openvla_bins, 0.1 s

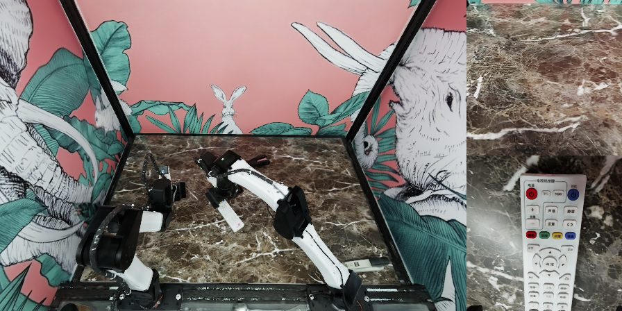R -36 178 906, -5 64 77, 81 -42 40, 80. L -265 114 953, -16 -38 91, 99 -7 15, 93. Camera 889, 1 -64 -77

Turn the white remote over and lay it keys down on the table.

129 129 130 128 129 128 221 128 128 128 128 128 128 255
